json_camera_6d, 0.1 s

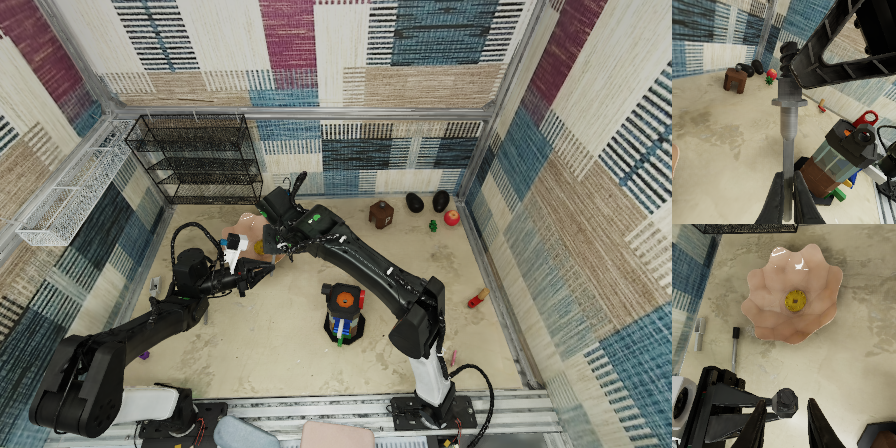R -146 45 779, -41 14 90, 91 1 42, 30. L -175 112 814, 91 -23 34, 41 40 -82, 6. Camera 893, -1 -64 -77
{"right": {"position": [-0.146, 0.045, 0.779], "rotation": [-0.052, -0.990, 0.130, 0.909, 0.007, 0.416], "gripper": 0.030}, "left": {"position": [-0.175, 0.112, 0.814], "rotation": [-0.048, -0.889, -0.456, 0.408, 0.399, -0.821], "gripper": 0.006}}

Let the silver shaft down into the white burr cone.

{"right": {"position": [-0.149, 0.039, 0.785], "rotation": [-0.033, -0.994, 0.106, 0.906, 0.014, 0.423], "gripper": 0.030}, "left": {"position": [-0.175, 0.112, 0.814], "rotation": [-0.048, -0.889, -0.456, 0.408, 0.399, -0.821], "gripper": 0.000}}
